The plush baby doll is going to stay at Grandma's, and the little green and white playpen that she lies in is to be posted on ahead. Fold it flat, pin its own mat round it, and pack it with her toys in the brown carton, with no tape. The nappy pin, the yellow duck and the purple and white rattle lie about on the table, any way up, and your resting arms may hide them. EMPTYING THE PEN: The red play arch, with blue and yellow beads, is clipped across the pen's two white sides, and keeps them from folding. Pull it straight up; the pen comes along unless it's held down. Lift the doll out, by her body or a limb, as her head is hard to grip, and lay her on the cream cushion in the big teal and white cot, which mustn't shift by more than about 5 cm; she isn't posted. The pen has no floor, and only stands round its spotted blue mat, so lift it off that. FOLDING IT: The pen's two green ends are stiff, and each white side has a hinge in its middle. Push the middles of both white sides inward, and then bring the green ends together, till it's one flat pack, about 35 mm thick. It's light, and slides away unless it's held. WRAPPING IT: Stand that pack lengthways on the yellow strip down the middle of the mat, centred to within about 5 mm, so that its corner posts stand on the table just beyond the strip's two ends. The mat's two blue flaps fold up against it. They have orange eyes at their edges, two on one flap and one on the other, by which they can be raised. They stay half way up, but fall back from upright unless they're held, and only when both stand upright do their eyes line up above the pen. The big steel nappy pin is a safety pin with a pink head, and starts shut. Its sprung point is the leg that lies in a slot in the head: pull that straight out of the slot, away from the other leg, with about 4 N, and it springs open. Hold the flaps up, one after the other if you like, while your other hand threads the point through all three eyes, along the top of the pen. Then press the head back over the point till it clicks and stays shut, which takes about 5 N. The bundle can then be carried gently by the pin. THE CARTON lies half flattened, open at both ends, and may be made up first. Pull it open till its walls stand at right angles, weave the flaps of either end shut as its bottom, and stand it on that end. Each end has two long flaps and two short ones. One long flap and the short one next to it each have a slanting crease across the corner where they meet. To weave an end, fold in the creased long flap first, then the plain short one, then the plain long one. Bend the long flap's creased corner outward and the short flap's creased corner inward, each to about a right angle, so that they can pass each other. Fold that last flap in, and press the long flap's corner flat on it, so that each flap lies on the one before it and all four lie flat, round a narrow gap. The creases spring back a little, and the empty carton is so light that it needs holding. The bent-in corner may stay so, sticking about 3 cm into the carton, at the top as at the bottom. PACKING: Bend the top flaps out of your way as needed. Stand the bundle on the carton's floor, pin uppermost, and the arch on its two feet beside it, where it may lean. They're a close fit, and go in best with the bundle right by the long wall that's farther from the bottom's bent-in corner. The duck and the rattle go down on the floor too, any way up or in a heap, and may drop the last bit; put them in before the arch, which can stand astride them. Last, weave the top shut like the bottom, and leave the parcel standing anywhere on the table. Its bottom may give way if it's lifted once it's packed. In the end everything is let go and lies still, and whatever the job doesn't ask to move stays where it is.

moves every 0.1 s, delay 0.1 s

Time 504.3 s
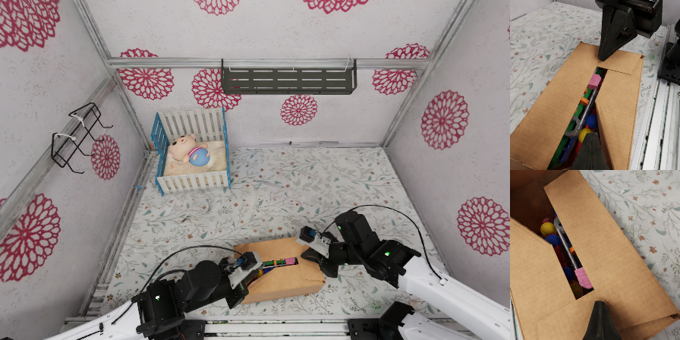C550 R537670314432571519532505595000 L504663301577549541548499412000

R505502511504505497500 L498509506
R505502511504505497500 L496511506
R505502511504504497500 L496511506
R505502511504505497500 L495511505499499503500
R505502510504504497500 L495511503499499504500
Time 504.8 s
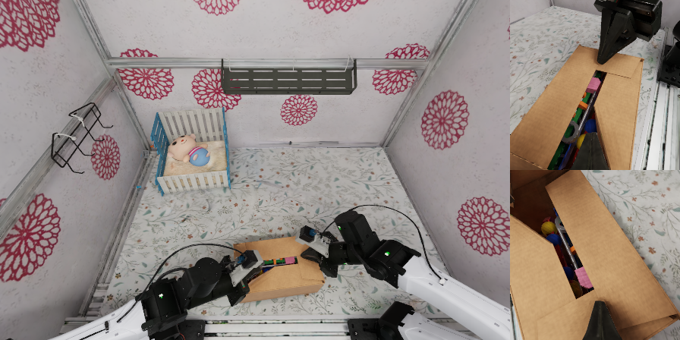C550 R537670315432570520532505595000 L506663302579547540546499411000

R505502510504504497500 L494510503499498504500
R505502510504504497500 L494510503499498504500
R505502510504505497500 L494510503499498504500
R505502510504505497500 L494510503499498504500
R505502510504505497500 L494510503499498504500
R505502510503505497500 L494510503499498504500
R505502510503505497500 L494510502499498504500
R505502510503505497500 L494510501499499504500
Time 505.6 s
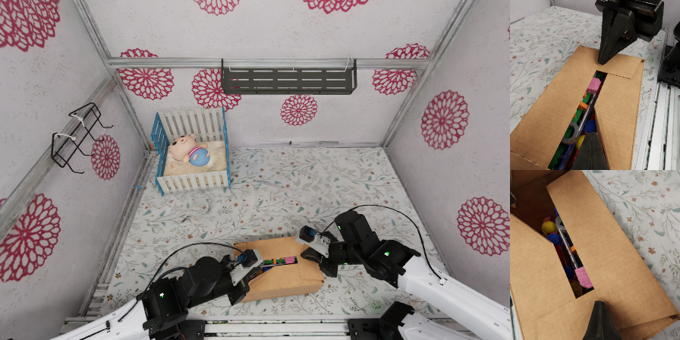C550 R537670315432570520532504595000 L506663303579547540546499411000

R505502510503505497500 L495510501499499504500
R505502510503505497500 L495510501499499504500
R505502509503504497500 L495510500499499504500
R505502509503504497500 L495509500499499504500
R505502509503504497500 L495509500499499504500
R505502509503505497500 L495510500499499504500
R505502509503504497500 L495510500499499504500
R505502509503504497500 L495510500499499504500
R505502509503504497500 L495509500499499504500
R505502509503505497500 L495509500499499504500
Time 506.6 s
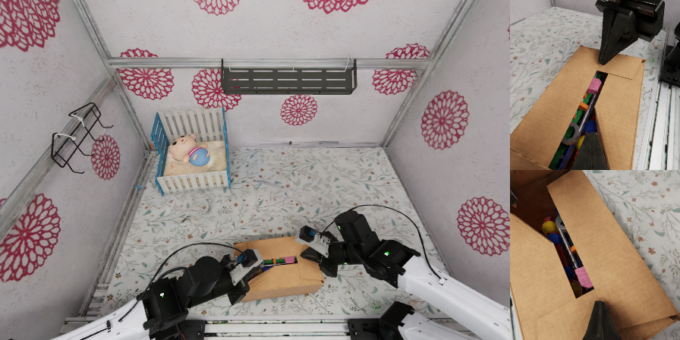C550 R537670315432570520532504595000 L506663303579546541546499411000

R505502509503505497500 L495509500499499504500
R505502509503505497500 L495509500498499504500
R505502509503505497500 L495509500498499504500
R505502509503505497500 L495509500498499504500
R505502509503504497500 L495509500498499504500
R505502509503504497500 L495509499498499504500
R505502509503504497500 L495509499498499503500
R505502509503504497500 L494502498498499503500
R505502508503504497500 L493494497498499503500
R505502509503504497500 L492487497498499503500
R505502508503504497500 L493480497499499503500
R505502508503504497500 L495472497
R505502508503504497500 L498466496
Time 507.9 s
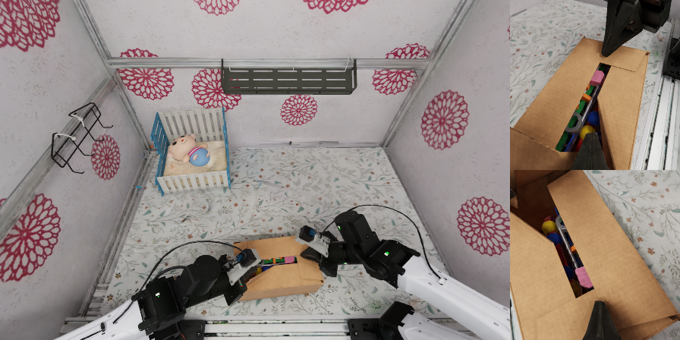C550 R536670315432570520532504595000 L503664303575552541548500412000

R505502508503504497500 L499463498501503497500
R505502508503504497500 L499464500501505497500
R505502508503504497500 L495471505499508500500
R505502508503504497500 L494478506498513503500
R505502508503504497500 L494484506496516505500
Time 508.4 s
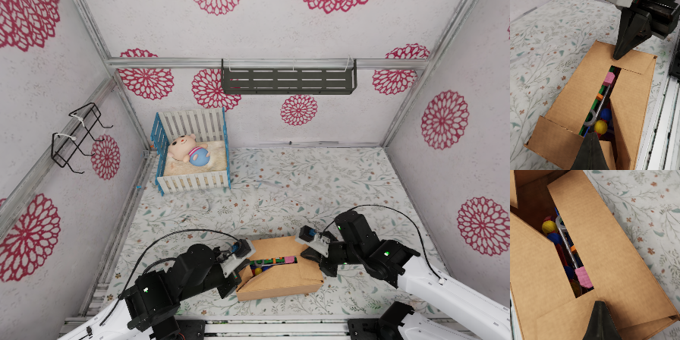C550 R536670315432570520532504595000 L498657307570556543551502414000

R505502508503504497500 L496486503496520505500
R505502508503504497500 L497485501497522504500
R505502508503504497500 L497483501498523504500
R505502508503504497500 L498483500498522503500
R505502508503504497500 L500484500499521502500
